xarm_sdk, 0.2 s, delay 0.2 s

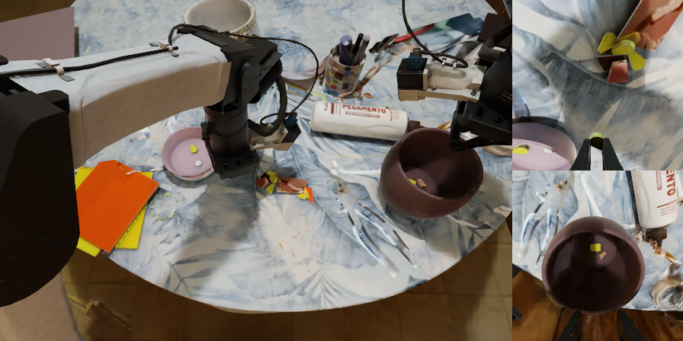R 312 -260 180, 4 -1 -100, 91 -41 4, 31. L 316 63 52, -4 2 -100, -92 -38 2, 11. Camera 54 6 556, 46 3 -89, 3 -100 -1
right.set_servo_cartesian([311.8, -259.6, 180.0, 177.8, -0.4, 65.9])
right.set_gripper_position(285)
left.set_servo_cartesian([315.6, 63.5, 51.6, 178.6, 2.1, -67.7])
left.set_gripper_position(105)

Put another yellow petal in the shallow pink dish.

right.set_servo_cartesian([312.7, -258.6, 169.0, 180.2, 0.2, 65.9])
right.set_gripper_position(288)
left.set_servo_cartesian([354.6, 122.0, 92.7, 181.9, -1.2, -69.1])
left.set_gripper_position(0)
